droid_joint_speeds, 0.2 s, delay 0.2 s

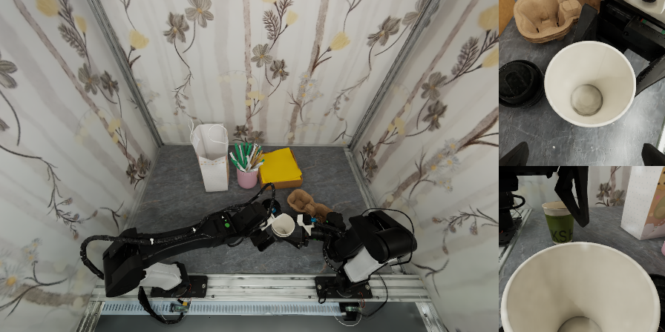R joints 15 94 3 75 -64 -14, 193 -98 94, 20 97 -13, 98 -20 -1, 82. L joints -62 76 50 -22 2 0, 170 -21 143, 29 -60 -74, -89 -45 1, 93. Camera -128 56 883, 63 -1 -78, 0 -100 1

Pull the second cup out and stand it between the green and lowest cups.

[0.00, 0.00, 0.00, 0.00, 0.00, 0.00, 0.15, -0.01, 0.13, 0.03, 0.09, -0.03, 0.00, 0.00]
